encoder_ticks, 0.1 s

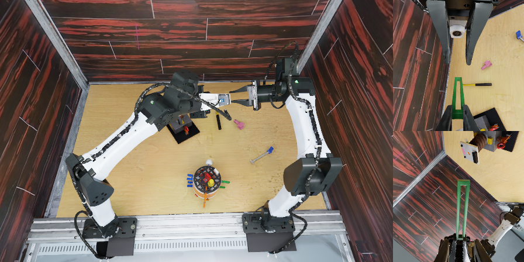R joints -1 98 104 -65 -62 77, 375 -162 339, 25 88 -41, -74 -10 -66, 27. L joints -47 104 113 -40 4 51, 353 -86 351, 53 -67 -52, -77 -10 -63, 15. Camera -108 -8 936, 50 -3 -86, -3 -100 1
2041,3161,3228,1309,1339,2927,27,1517,3235,3335,1594,2098,2629,15

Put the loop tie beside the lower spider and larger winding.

2047,3160,3262,1323,1365,2867,28,1517,3235,3335,1594,2098,2629,0
